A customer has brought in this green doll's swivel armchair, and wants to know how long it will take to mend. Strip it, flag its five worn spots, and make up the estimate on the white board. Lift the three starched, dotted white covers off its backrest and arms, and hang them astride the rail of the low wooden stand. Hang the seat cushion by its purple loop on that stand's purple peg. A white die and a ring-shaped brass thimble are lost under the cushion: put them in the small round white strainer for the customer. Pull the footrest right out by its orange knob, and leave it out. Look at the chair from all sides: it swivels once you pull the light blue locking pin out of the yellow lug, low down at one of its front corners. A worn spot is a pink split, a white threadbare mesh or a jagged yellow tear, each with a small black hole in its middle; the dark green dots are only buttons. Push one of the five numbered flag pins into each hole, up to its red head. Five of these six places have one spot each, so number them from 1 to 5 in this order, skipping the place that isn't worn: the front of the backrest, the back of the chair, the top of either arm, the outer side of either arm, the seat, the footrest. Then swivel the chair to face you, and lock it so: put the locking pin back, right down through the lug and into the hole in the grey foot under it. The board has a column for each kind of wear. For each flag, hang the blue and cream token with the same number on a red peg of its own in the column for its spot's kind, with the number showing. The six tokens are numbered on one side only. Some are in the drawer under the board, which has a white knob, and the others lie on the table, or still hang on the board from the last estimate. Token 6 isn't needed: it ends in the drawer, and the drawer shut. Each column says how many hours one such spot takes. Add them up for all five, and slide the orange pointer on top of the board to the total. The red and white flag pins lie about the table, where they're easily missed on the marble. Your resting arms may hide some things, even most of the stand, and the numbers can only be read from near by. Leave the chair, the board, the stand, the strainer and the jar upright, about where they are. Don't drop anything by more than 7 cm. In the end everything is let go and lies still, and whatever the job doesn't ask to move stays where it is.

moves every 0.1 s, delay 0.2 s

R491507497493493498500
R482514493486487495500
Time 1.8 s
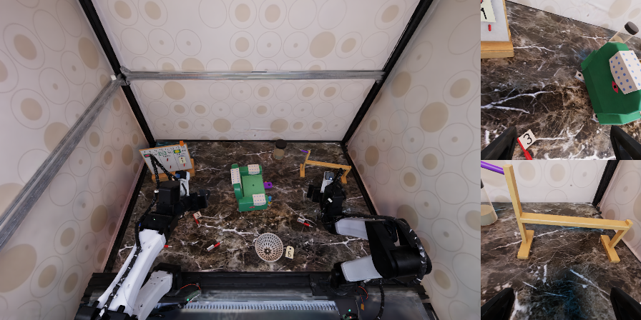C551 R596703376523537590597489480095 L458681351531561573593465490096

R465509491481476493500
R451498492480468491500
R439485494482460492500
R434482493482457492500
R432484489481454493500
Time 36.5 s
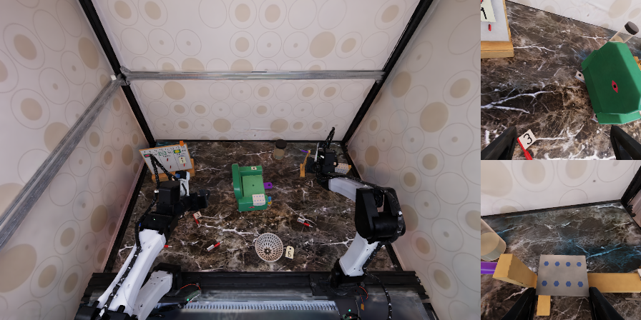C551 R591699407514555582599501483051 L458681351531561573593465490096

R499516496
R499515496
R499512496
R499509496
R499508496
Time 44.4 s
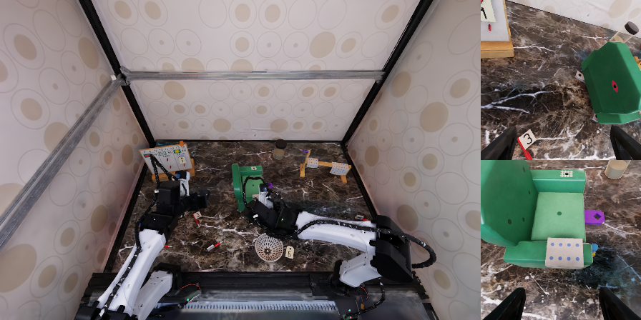C551 R522692343491567573599501512072 L458681351531561573593465490096

hold
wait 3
R499504504
R498508508
R497512512500501500500
R495513514
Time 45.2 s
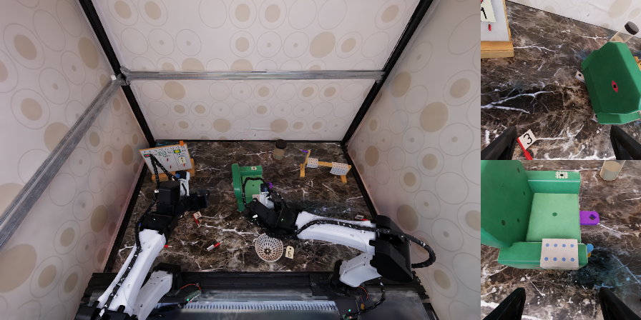C551 R523693343493567574599499511072 L458681351531561573593465490096

R497509512
R497507511
R496506510501500502500
R497508510
R497509507
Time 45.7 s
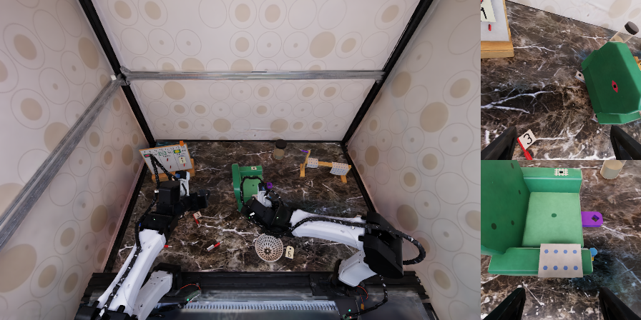C551 R522696347494566574600499509072 L458681351531561573593465490096

R498507508
R498507508
R499508509
R499508507
R499507504
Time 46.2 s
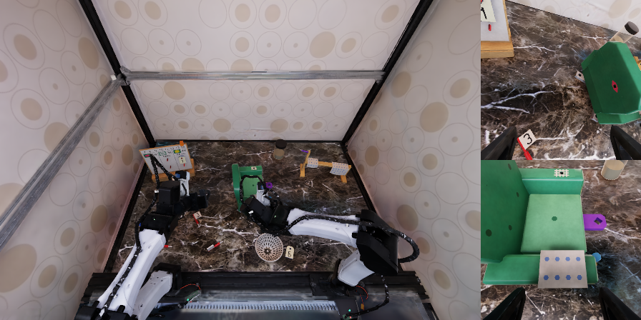C551 R521698349495566575600498508072 L458681351531561573593465490096

R499506502
R499506501
R500506501
R500506501
R500506500
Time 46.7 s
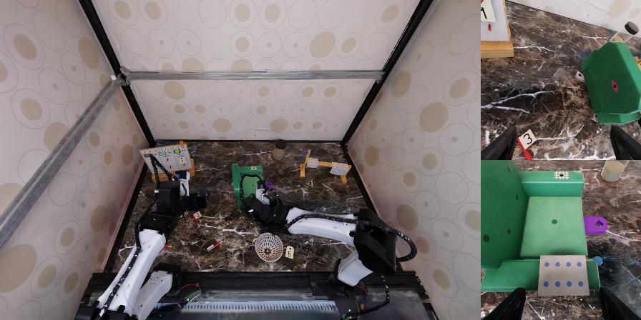C551 R521698350495565576600499508072 L458681351531561573593465490096

R500506499
R500504498
R500502499
hold
hold
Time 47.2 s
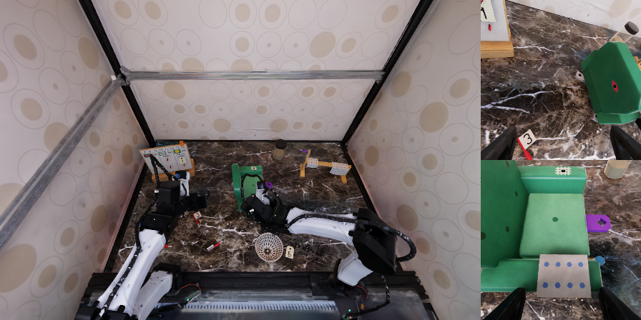C551 R521700350494567574600499509072 L458681351531561573593465490096

hold
R501499500500501500473
R501499500500501500473
R501499500500501500485
R501499500500500500495
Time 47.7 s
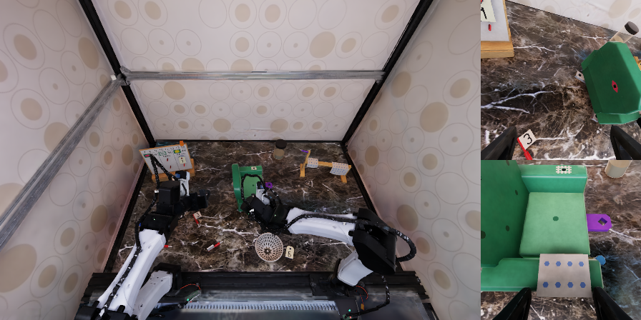C551 R521700350493567574600499510051 L458681351531561573593465490096

R501499500500500500495
R501499500500500500495
R504497498499500498505
R506494497498500497500
R506483496498500496500
R506472495497499496500
R513465501497499498500
R521463505498499501500
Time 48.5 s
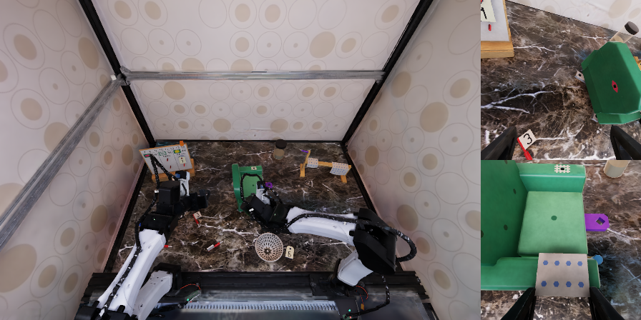C551 R522698350496568573599496509051 L458681351531561573593465490096

R535470512498500502500
R541477516497500502500
R549485519497500502500
R555492519496499500500
R557493521497498501500
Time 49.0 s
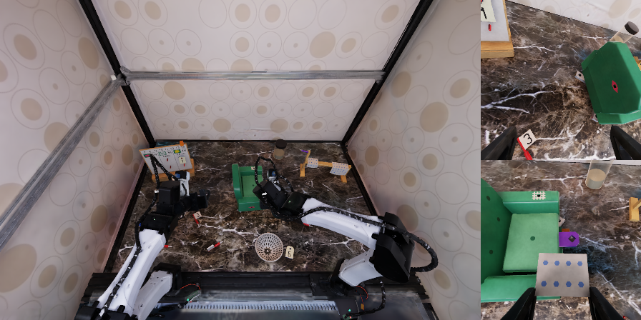C551 R536687357498570572600500504051 L458681351531561573593465490096

R555489524500497502500
R552489528502497503500
R549489533504497503500
R547491539506497502500
R546492543507497502500
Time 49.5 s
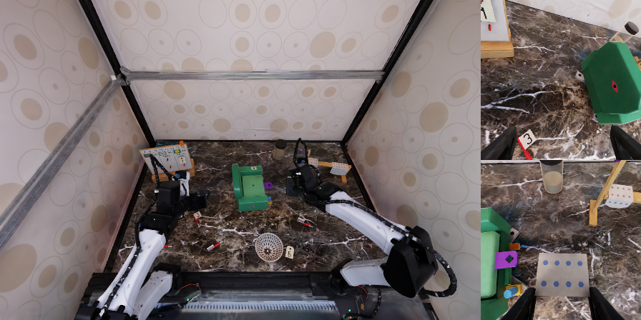C551 R564687368504573568600500495051 L458681351531561573593465490096

R543497548507497501500
R542499551507497500500
R541495555508497500500
R542489557511498500500
R540486555511498500500
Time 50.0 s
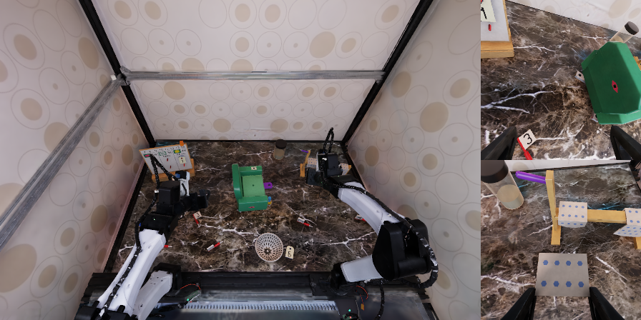C551 R588692383509573567599499488051 L458681351531561573593465490096

R537488551511499499500
R527489541509499499500
R520491533508499499500
R509492523507498500500
R504492517507498500500
